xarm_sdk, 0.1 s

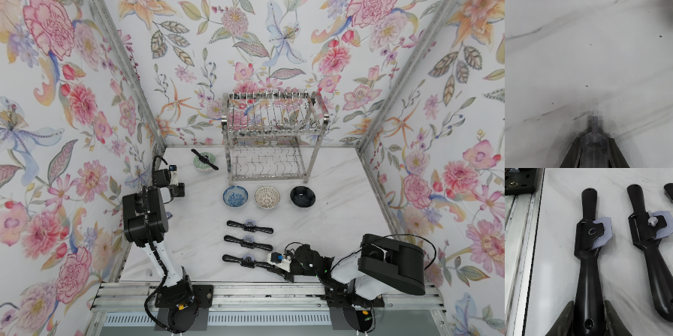R 100 -8 13, 15 84 -53, 98 -17 2, 26. L 459 424 14, 65 3 -76, 4 -100 0, 24. Camera -113 69 887, 62 -1 -78, 0 -100 1
right.set_servo_cartesian([100.1, -8.2, 13.0, 178.2, -58.3, 81.6])
right.set_gripper_position(234)
left.set_servo_cartesian([459.2, 424.1, 13.7, -179.6, -40.8, 2.3])
left.set_gripper_position(218)

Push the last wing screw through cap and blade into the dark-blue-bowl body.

right.set_servo_cartesian([100.2, -8.1, 13.0, 178.1, -58.3, 81.7])
right.set_gripper_position(0)
left.set_servo_cartesian([459.1, 422.7, 23.6, -180.3, -40.8, 2.2])
left.set_gripper_position(104)
